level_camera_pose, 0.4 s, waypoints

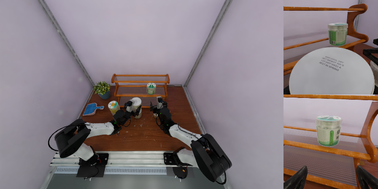R 107 603 425, -18 12 98, 98 -3 19, 90. L -60 601 402, 55 4 84, 84 1 -55, 81. Camera 780, -2 77 64, 100 2 0
R527651356482512598598497519090 L485650350555504584584501445081

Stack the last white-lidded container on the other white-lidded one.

R523646364485505599599499515091 L484651348554494584584499445074
